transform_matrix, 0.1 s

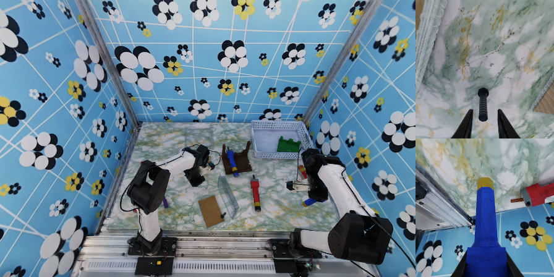R 174 -408 154, -14 -46 -88, 95 -31 1, 36. L 281 138 44, -1 0 -100, -82 -57 1, 25. Camera -124 65 896, 64 1 -77, 1 -100 0
right matrix: 0.271 0.952 -0.142 0.174 0.834 -0.306 -0.459 -0.408 -0.480 0.006 -0.877 0.154; gripper: 0.036
left matrix: 0.570 -0.822 -0.013 0.281 -0.822 -0.570 0.003 0.138 -0.009 0.009 -1.000 0.044; gripper: 0.025

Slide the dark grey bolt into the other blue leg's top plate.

right matrix: 0.310 0.942 -0.129 0.201 0.913 -0.333 -0.237 -0.387 -0.266 -0.044 -0.963 0.155; gripper: 0.000
left matrix: 0.577 -0.817 -0.003 0.283 -0.817 -0.577 -0.003 0.137 0.000 0.004 -1.000 0.032; gripper: 0.026
